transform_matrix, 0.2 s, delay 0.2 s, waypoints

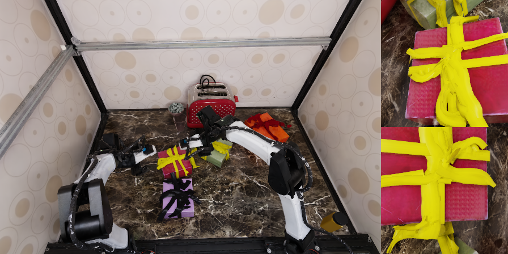R 382 51 130, 13 51 -85, 91 28 31, 71. L 329 231 132, 37 -74 -56, -93 -29 -24, 71. Camera -121 77 877, 64 -2 -77, -3 -100 0
right matrix: -0.399 0.908 0.129 0.382 0.811 0.284 0.512 0.051 0.428 0.309 -0.849 0.130; gripper: 0.071
left matrix: -0.016 -0.928 0.373 0.329 -0.607 -0.288 -0.741 0.231 0.794 -0.238 -0.559 0.132; gripper: 0.071

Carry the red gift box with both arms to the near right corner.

right matrix: -0.395 0.909 0.129 0.385 0.813 0.281 0.510 0.052 0.427 0.306 -0.851 0.075; gripper: 0.070
left matrix: -0.019 -0.928 0.371 0.333 -0.609 -0.284 -0.741 0.231 0.793 -0.240 -0.560 0.077; gripper: 0.070
